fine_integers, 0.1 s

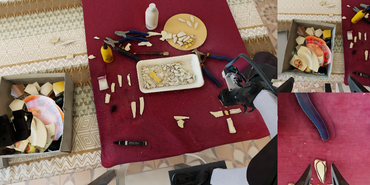R 298 -405 28, 27 -2 -96, 2 -100 3, 33. L 273 281 315, 50 3 -87, 2 -100 -2, 92. Camera 153 -22 743, 30 -4 -95, -17 -98 -1
29765,-40515,2757,30853,299,4297,3311,27342,28097,31468,-30113,-169,-7998,9180

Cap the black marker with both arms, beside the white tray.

29382,-39312,10525,30679,941,4760,3307,27345,28101,31491,-30107,-170,-8014,9180
